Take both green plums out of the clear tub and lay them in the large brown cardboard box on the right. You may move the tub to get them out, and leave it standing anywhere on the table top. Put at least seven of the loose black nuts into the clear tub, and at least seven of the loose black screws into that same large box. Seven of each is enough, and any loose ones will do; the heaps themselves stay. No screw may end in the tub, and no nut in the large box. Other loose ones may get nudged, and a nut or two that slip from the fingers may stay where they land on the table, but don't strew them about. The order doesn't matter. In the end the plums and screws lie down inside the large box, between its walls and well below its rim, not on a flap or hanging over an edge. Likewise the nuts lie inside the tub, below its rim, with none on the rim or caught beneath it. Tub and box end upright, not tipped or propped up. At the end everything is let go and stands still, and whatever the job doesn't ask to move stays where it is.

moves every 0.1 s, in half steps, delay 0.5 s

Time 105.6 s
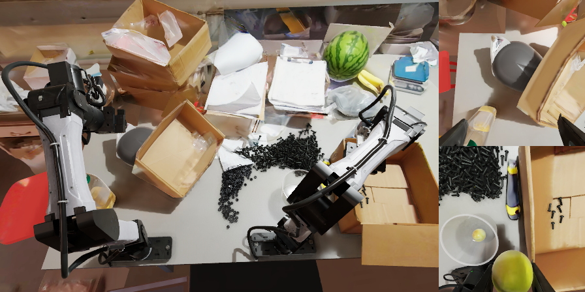C556 R598668339498599513599504485036 L413641364496588548600501506092

R625576480481446489500
R581628476477464511500
R541640478481480511500
R523628481488490503500
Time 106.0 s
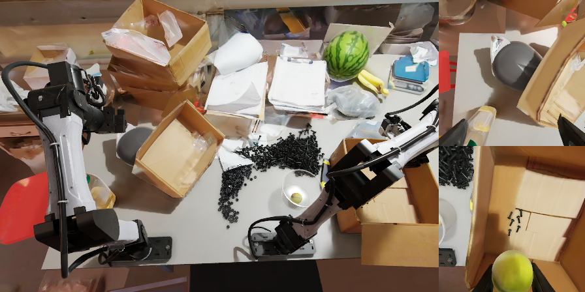C556 R622669340500600509599499514036 L413641364496588548600501506092

R501610486490496501500
R492602492490498505500
R494572492490500503500
R498554492492500504500
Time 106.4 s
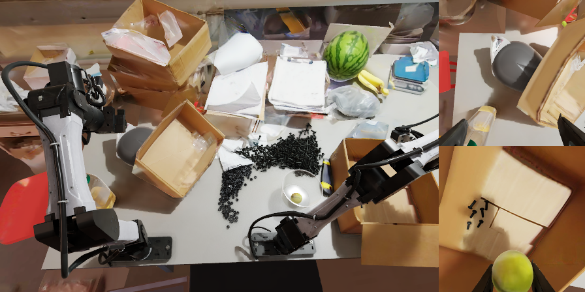C556 R638686340499600503593499536036 L413641364496588548600501506092

R500536490492500502500
R500526492492500502500
R500518492492500502500
R502516492492500502500
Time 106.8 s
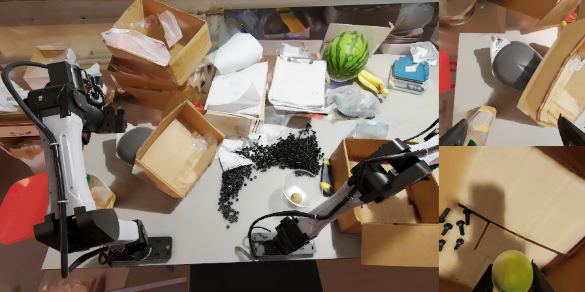C556 R638703339498600502593501538036 L413641364496588548600501506092

R502514492492500502500
R502514492492500502500
R502516492492500502500
R502514492492500502500
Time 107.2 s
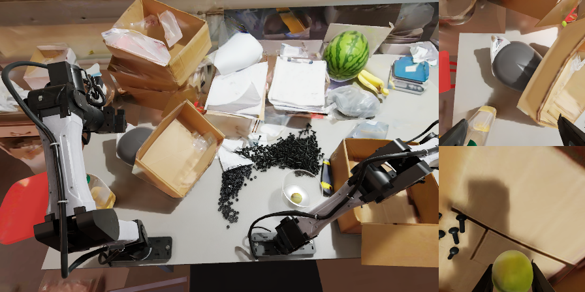C556 R638705339498600502593502538036 L413641364496588548600501506092

R502514492492500502500
R502514492492500502500
R502514492492500502500
R502514492492500502500
R504512494494500500500
R504504498
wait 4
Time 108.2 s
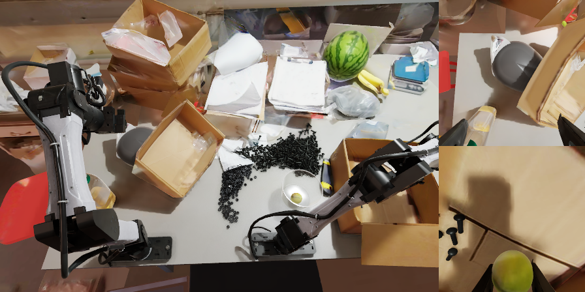C556 R637707338497600499593503538036 L413641364496588548600501506092

R502498502500500500517
R502498502500500500517
R502498502500500500509
R502498502
R504498502
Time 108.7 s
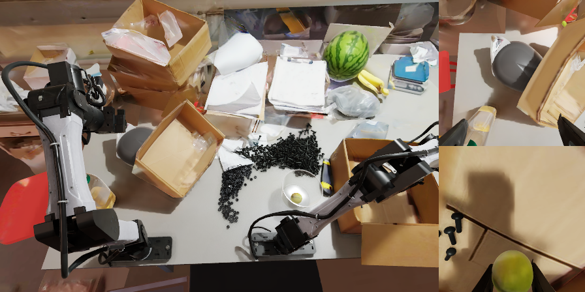C556 R638707338497600498593504538040 L413641364496588548600501506092

R504498502
R510436506504518492500
R518372509507536486500
R515332511511568483500
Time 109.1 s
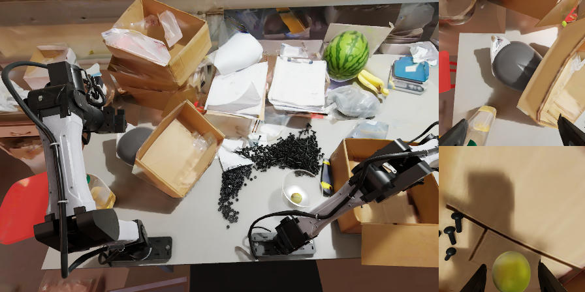C556 R638707338497600498593504538052 L413641364496588548600501506092

R509318510513592479500
R466354502509608486500
R434388501506618490500
R396424503506622490500
R370450502506624492500
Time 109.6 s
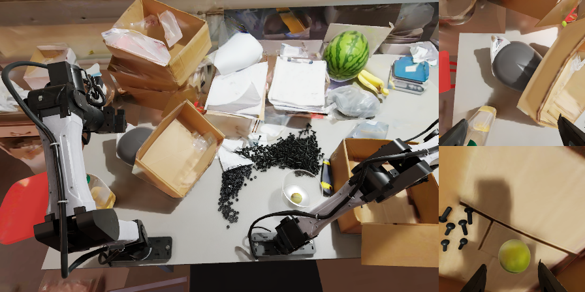C556 R638696338497600498596503526052 L413641364496588548600501506092

R356466501506626490500
R354472499507630488500
R348478494502632490500
R348480492500634492500
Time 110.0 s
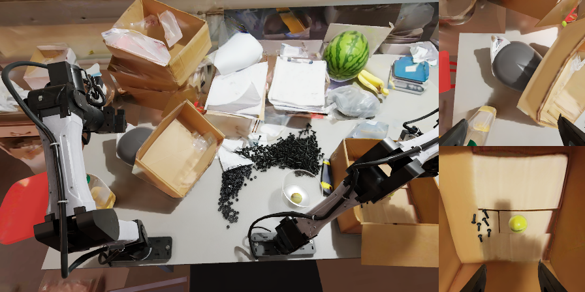C556 R629679339500600500597500475052 L413641364496588548600501506092

R350484491500634492500
R350486489500636492500
R356490489498638492500
R362496489498640494500
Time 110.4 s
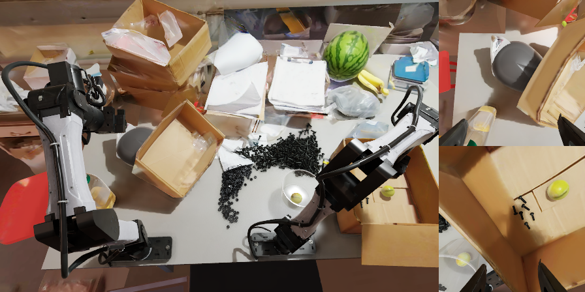C556 R602675340503600498569497428052 L413641364496588548600501506092

R390528489498642494500
R413556488500642494500
R451572484500628496500
R481576485502612498500
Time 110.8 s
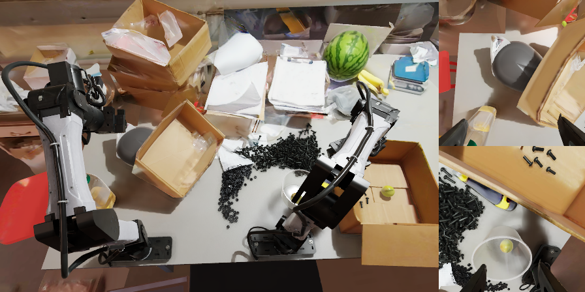C556 R576674342503600494520493402052 L413641364496588548600501506092

R493562484498580500500
R495548486496552502500
R497524490496530500500
R496512494496516500500
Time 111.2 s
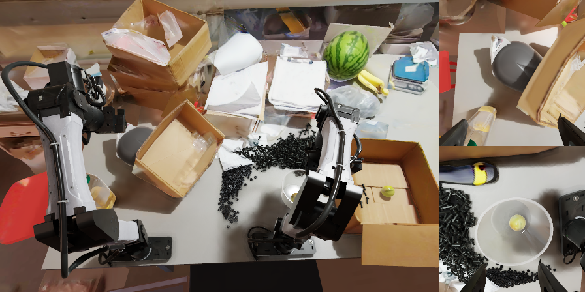C556 R561682341500599489461490409052 L413641364496588548600501506092

R498506496498510500500
R500504496500508500500
R500504496500508500500
R500504494500506500500
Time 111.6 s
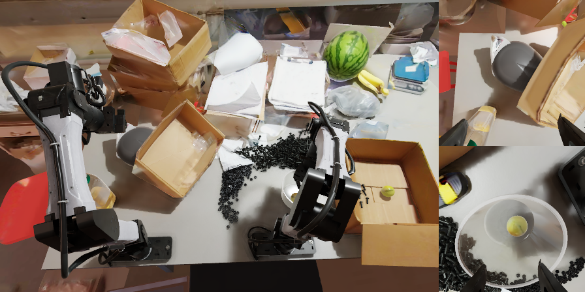C556 R560691339498599487436488424052 L413641364496588548600501506092

R500502494500506500500
R500502496
R500502496
R500502496
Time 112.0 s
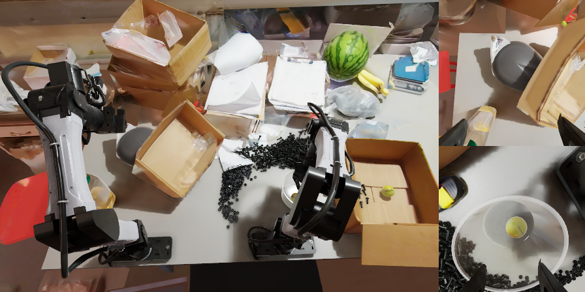C556 R560691339498599487434488426052 L413641364496588548600501506092

R500502496
R500502496
R500502496
hold
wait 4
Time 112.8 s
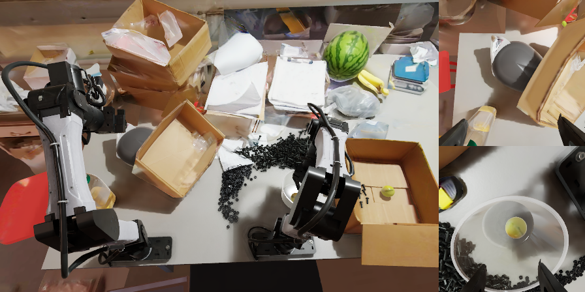C556 R560692339497599486433488426052 L413641364496588548600501506092

R498528492502502508500
R499560484505502514500
R495578478501500514500
R489576481500494510500
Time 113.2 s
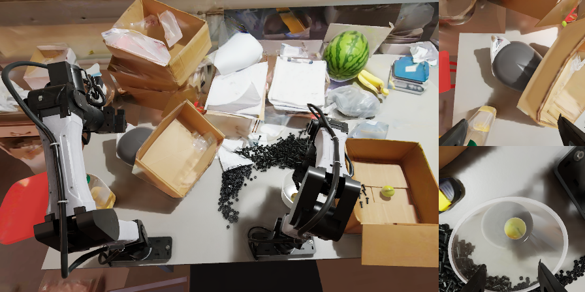C556 R560692339497599486433488427052 L413641364496588548600501506092

R487564487498492506500
R489556487496494504500
R491542490494494504500
R492532492494494504500
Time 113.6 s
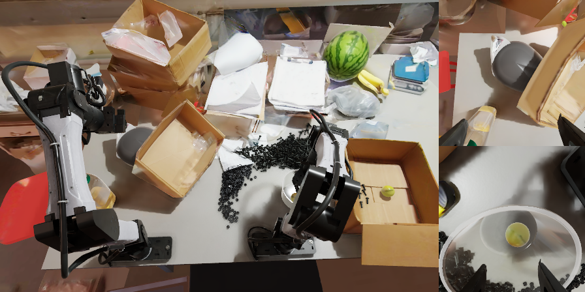C556 R561700337494599488430488430052 L413641364496588548600501506092

R494518494496494502500
R494510496496494502500
R496506498496494502500
R496504500498494502500
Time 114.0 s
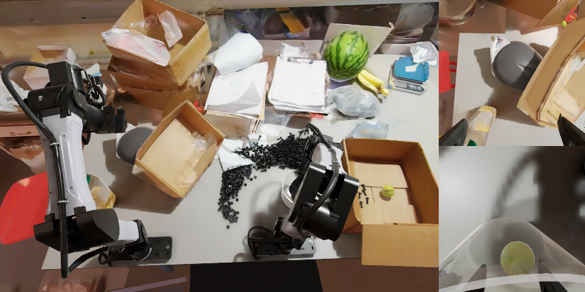C556 R560710336493599489430488429052 L413641364496588548600501506092

R496504500498494502500
R496504500498494502500
R496504500498494502500
R496504500498494502500
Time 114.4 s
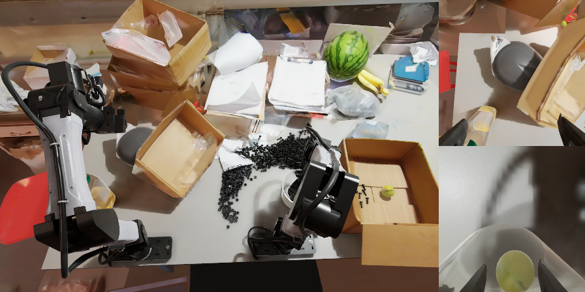C556 R559712335493599489431487429052 L413641364496588548600501506092

R496504498498494502500
R496504498
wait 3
R498500500498498502495
R498500500498500502495
R500500502500500500494
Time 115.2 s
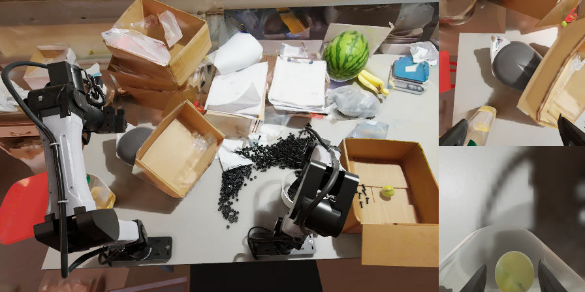C556 R559712335493599488432486428052 L413641364496588548600501506092

R502498504500500500494
R502498502500500500494
R502498502500500500494
R502498504502500498494
R502498504502500500494
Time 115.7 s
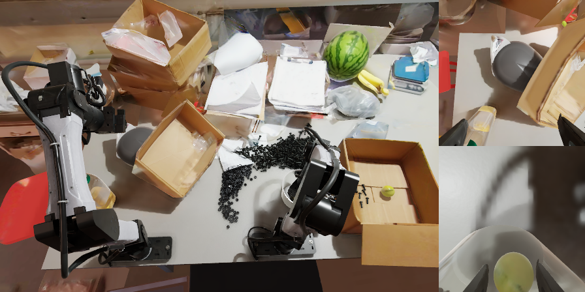C556 R559712335492599487432485428046 L413641364496588548600501506092

R502496502500500500494
R502496502500500500495
R502498502502500498495
R502498504502500498507
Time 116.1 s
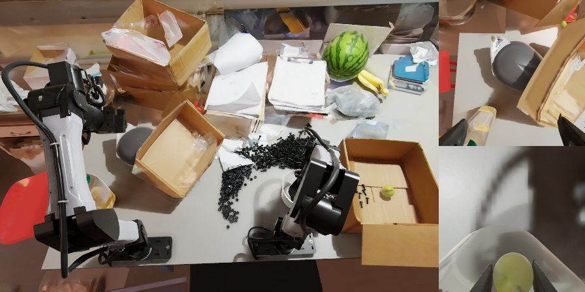C556 R559712335492599487432485428037 L413641364496588548600501506092

hold
hold
hold
hold
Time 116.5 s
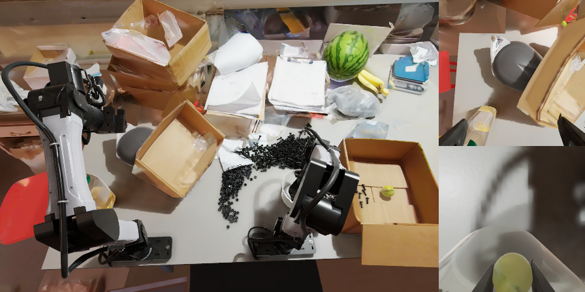C556 R559713335492599487432485428036 L413641364496588548600501506092

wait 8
R509446516508490496500
R516394531512480495500
R522348543518460493500
R522336543518446491500
R525342527508438494500
R533348524504434494500
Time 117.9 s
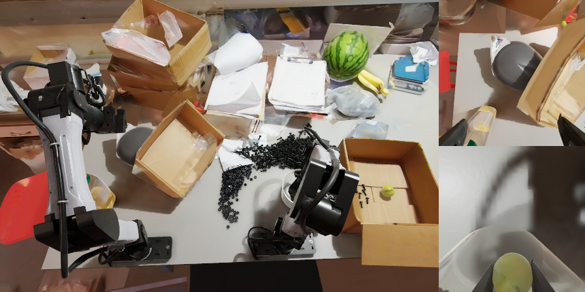C556 R559709335492599487434485427036 L413641364496588548600501506092

R574376512507424488500
R612404500511416483500
R649454477503414488500
R666488466492412494500
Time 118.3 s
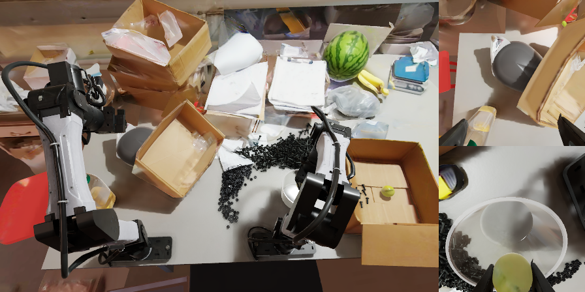C556 R560685339495600492449490415036 L413641364496588548600501506092

R670516460488410497500
R670520462492410498500
R668516458496410496500
R668514458496412496500
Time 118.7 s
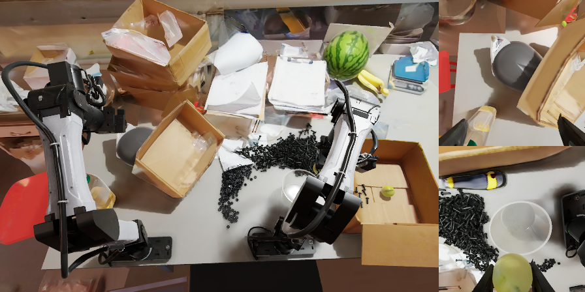C556 R573667340502600501478501402036 L413641364496588548600501506092

R666518456498414498500
R666522456498414500500
R650552461500412500500
R632582467500408502500
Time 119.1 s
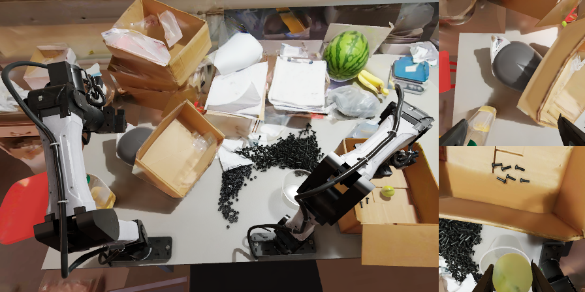C556 R600670334502600499514499401036 L413641364496588548600501506092

R571622476500414510500
R525646483499422514500
R491634488499440516500
R485618489499458516500
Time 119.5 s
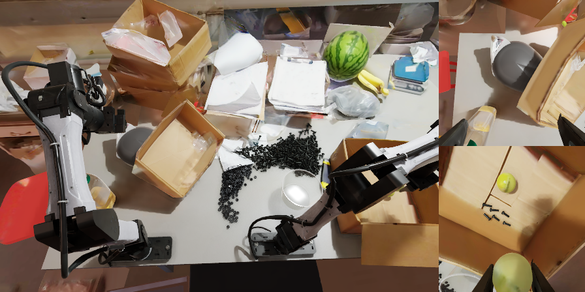C556 R627675327504600499549497413036 L413641364496588548600501506092

R490584496499476512500
R490564500500486510500
R492542500500494508500
R494530498500496508500
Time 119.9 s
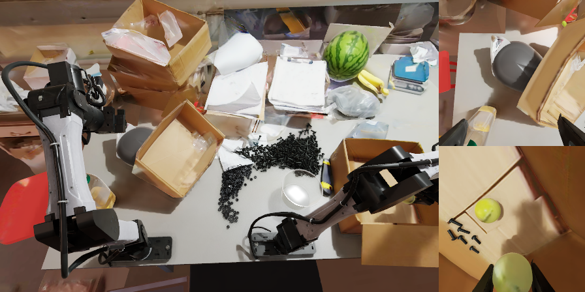C556 R636695324502600500578498437036 L413641364496588548600501506092

R494524496500498508500
R496524496500498506500
R496524496500498506500
R496524496500498508500
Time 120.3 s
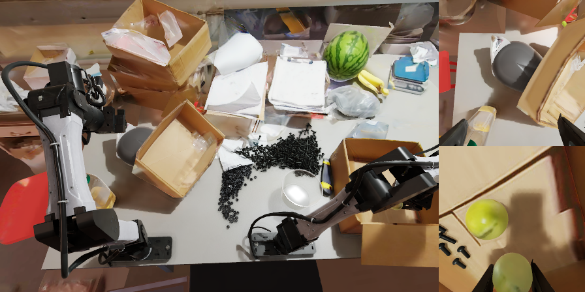C556 R635703324500600499583500445036 L413641364496588548600501506092

R496522496500498508500
R496522496500498508500
R496520496500498506500
R496520496500498506500
R496516496
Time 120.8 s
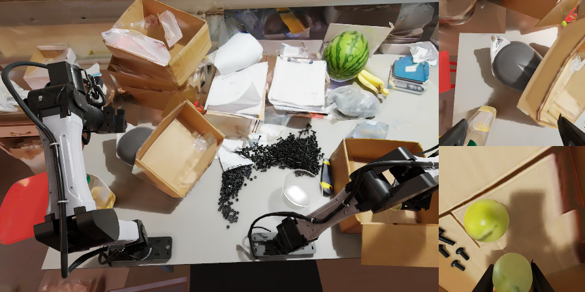C556 R635704324500600499584500445036 L413641364496588548600501506092

R496514496
R496514498
R498514498
R496514498
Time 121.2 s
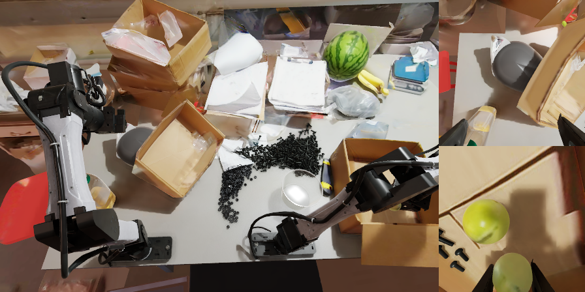C556 R635705324499600499584500445036 L413641364496588548600501506092

R496514496
R498514498
R498514496
R498514498
R498514498
R498514498
R498514498
R496514498
R498514496
R498512498
R498510498
R498508498
R498508498
R498508498502500504517
R498508498502500504517
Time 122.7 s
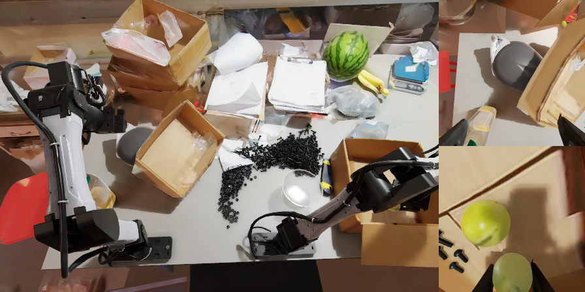C556 R635705324498600499584501446036 L413641364496588548600501506092

R498508498502500502509
R498508498
R498508498
R498508498
R506448500502490496500
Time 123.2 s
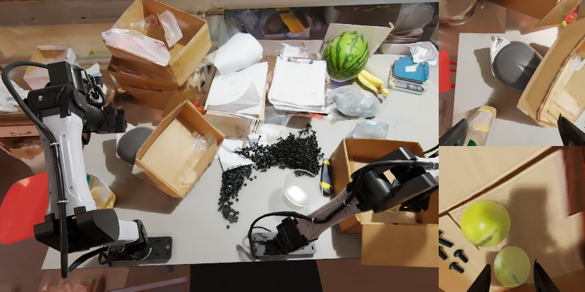C556 R635705324498600499584501446052 L413641364496588548600501506092

R514388505504482490500
R520348505504468490500
R524334507505458488500
R490330509505444482500
R461332512505436476500
R405390517505434486500
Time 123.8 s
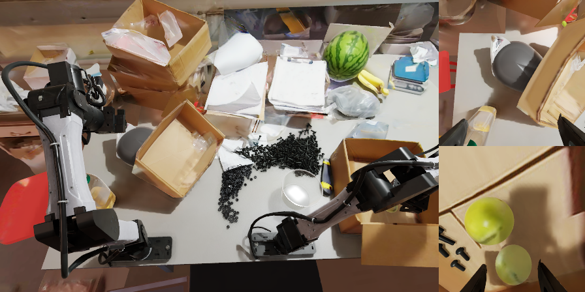C556 R633702324495600498586504449052 L413641364496588548600501506092

R370436530502434492500
R342480532500438498500
R344506532500442500500
R346508528502446498500
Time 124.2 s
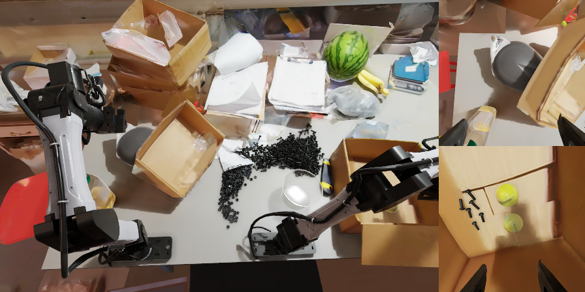C556 R630676324498600499596502473052 L413641364496588548600501506092

R346504528504448496500
R348502528504452494500
R348506530504456496500
R350508529504458498500
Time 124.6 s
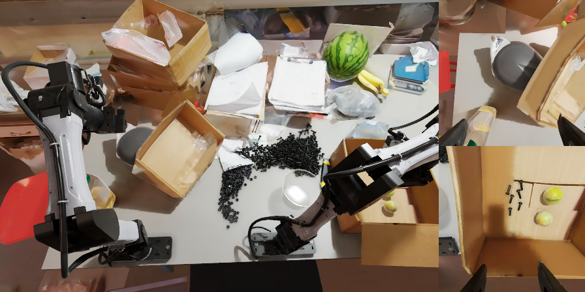C556 R608673328498600498600502503052 L413641364496588548600501506092

R352510527506462498500
R351514523506464498500
R349516518506466500500
R352526503504468500500
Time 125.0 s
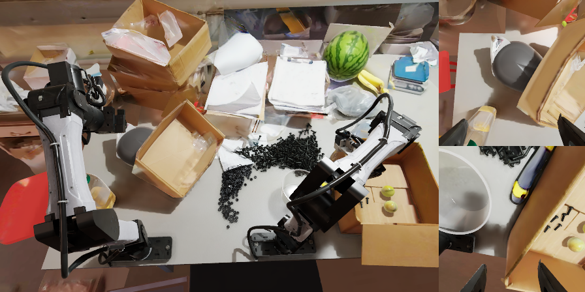C556 R582675333499600498594502535052 L413641364496588548600501506092

R356536491504470502500
R363548469502470502500
R370556453502472502500
R379564436502472502500
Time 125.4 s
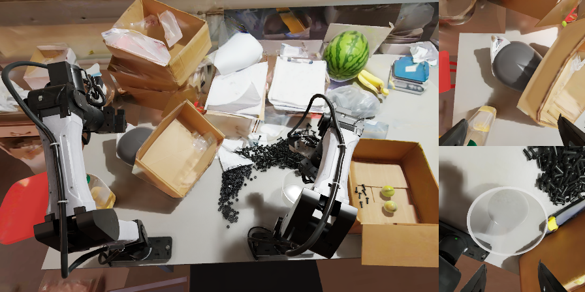C556 R556678338500600498578501563052 L413641364496588548600501506092

R387568428502474504500
R404570427498478500500
R413570430494482498500
R437562445494488496500
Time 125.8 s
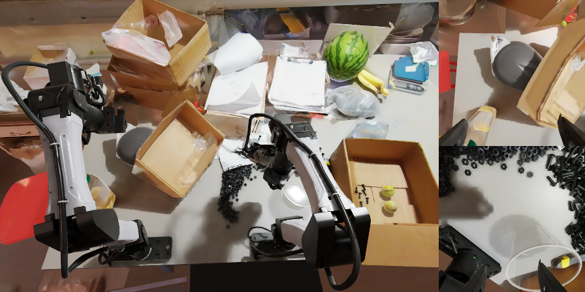C556 R531687335500600499555501583052 L413641364496588548600501506092

R454556458496494496500
R477542477
R493532488
R502516494500506500500
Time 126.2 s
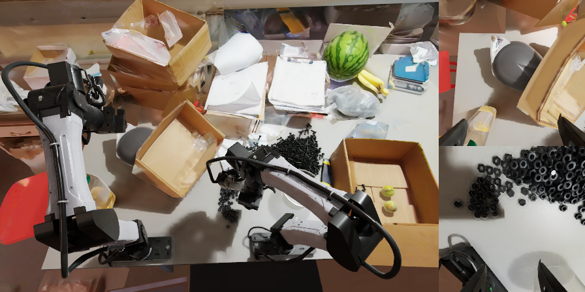C556 R513700324500600499532501595052 L413641364496588548600501506092

R502506496
hold
hold
hold
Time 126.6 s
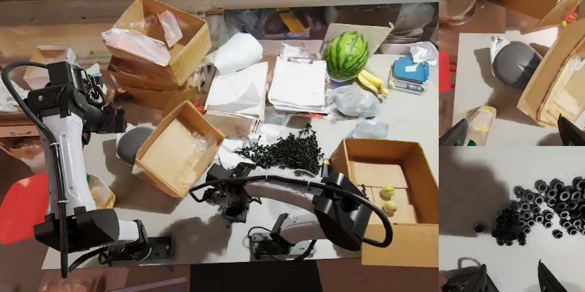C556 R507708319502600497527502596052 L413641364496588548600501506092

R494514500502500502500
R492528502502496502500
R496532500
R504532496
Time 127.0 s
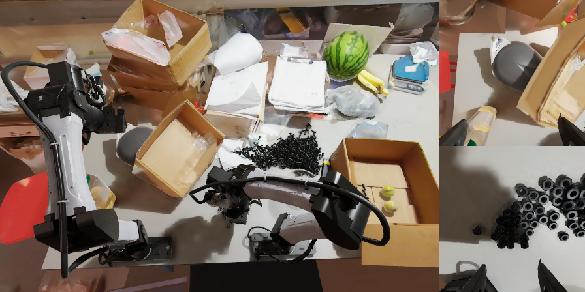C556 R507709319502600497528502596052 L413641364496588548600501506092

R504522496498500496500
R504516496
R502510498
R504506498
